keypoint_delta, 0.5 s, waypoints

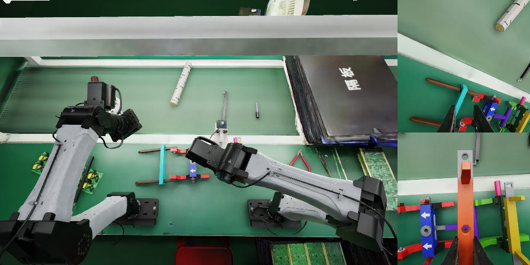R 58 622 182, 0 88 47, 100 2 -5, 18. L -232 595 266, 19 93 32, 85 -32 43, 23. Camera 773, -1 92 38, 100 2 0

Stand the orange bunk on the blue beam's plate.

R449533482518497505483496508 L500500500504499502496501498
